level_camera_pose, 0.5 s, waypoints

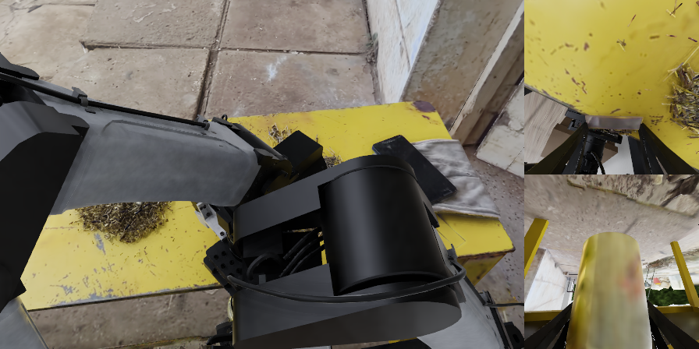R -12 655 225, -22 71 67, -94 2 -34, 83. L -12 542 246, 1 100 0, 75 -1 67, 66. Camera 556, 0 79 62, 100 0 0
R497664306478571567406502466083 L497636311501600500575499567066

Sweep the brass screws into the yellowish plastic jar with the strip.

R502663307476571567406501466069 L501635307502600494593500536054
